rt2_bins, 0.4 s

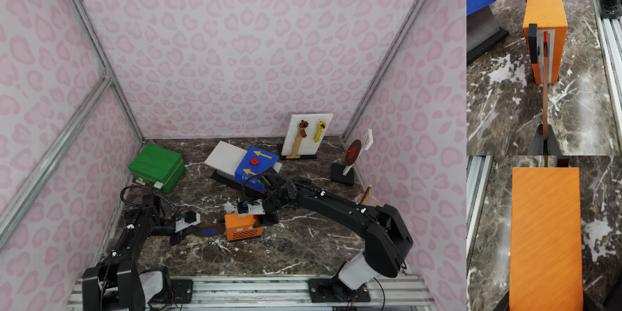R 212 -16 123, -8 49 -87, 99 17 1, 50. L 179 194 105, 13 -81 -58, -99 -15 -2, 4. Camera -111 64 887, 64 -1 -77, -1 -100 0

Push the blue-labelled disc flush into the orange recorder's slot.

0 128 128 128 128 128 128 233 129 123 128 128 128 128 255
